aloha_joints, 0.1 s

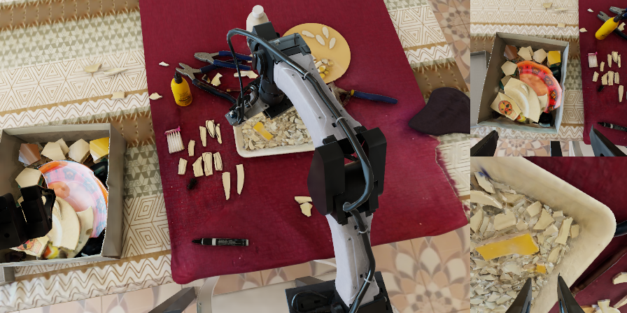R joints 9 140 125 -73 0 -103, 480 -156 44, 5 1 -100, 92 38 5, 25. L joints 13 77 99 -84 6 12, 273 281 315, 50 3 -87, 2 -100 -2, 92. Camera 153 -22 743, 30 -4 -95, -17 -98 -1
[0.234, 1.335, 1.734, -1.464, 0.098, 0.206, 1.00, 0.154, 2.438, 2.186, -1.274, 0.005, -1.805, 0.27]

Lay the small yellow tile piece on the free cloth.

[0.234, 1.335, 1.734, -1.464, 0.098, 0.206, 1.00, 0.156, 2.443, 2.176, -1.265, 0.007, -1.817, 0.27]
